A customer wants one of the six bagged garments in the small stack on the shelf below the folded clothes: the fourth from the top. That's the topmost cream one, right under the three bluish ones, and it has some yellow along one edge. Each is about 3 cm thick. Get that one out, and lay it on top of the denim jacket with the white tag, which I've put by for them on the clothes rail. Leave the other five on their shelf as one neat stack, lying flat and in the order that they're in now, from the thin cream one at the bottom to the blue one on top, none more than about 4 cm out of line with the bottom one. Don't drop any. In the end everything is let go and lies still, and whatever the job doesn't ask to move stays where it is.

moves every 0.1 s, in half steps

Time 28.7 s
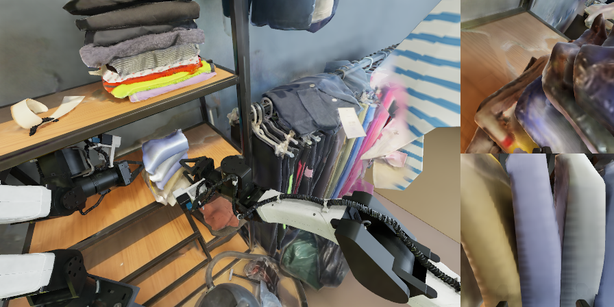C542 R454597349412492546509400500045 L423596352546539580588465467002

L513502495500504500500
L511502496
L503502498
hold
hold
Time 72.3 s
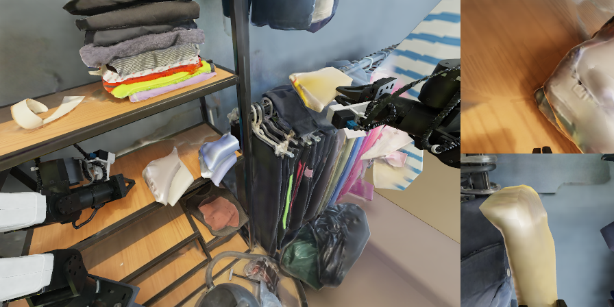C542 R563554363448501586500400501019 L410609345520560577595470498002

R520496564
R524496583500496500490
R524502562
R523502561498500501490
R520502564
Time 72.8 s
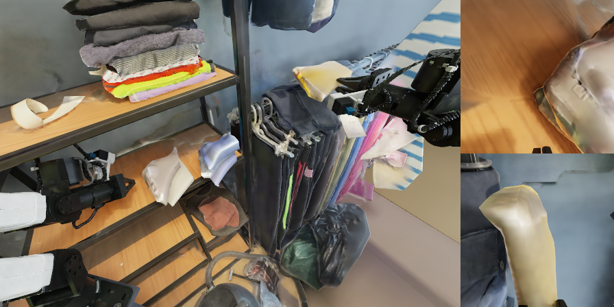C542 R568554375449500586500400500019 L410609345520560577595470498002

R526498582
R524502562
R526510561496500500490
R520512567
R522512584
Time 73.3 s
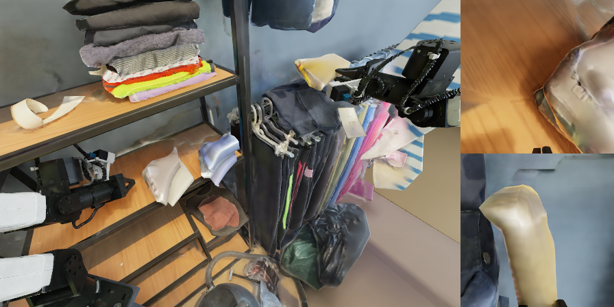C542 R573553389450499586500400499019 L410609346520560578595470498002

R519516563
R521530562
R516536565494498501490
R512534574
R511536556
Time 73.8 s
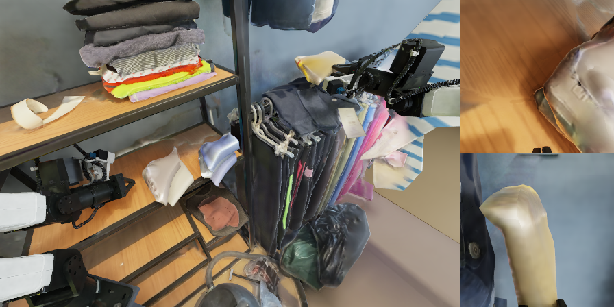C542 R576556403450499587500400498019 L410609346520560578595470498002

R510544538494498501490
R507546524
R505544520
R504540519
R505530518
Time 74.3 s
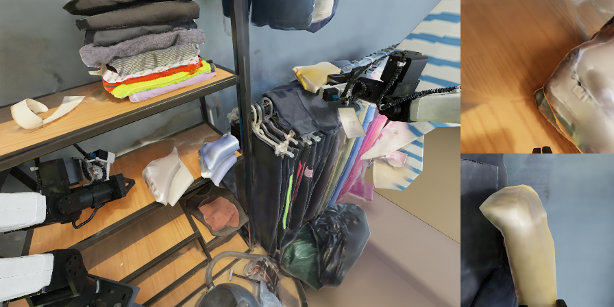C542 R577565406450503587500400503019 L410609346520560578595470498002

R505514513
R506506510505498502490
R505504509505498502490
R504508507507498501490
R504514507507498501490
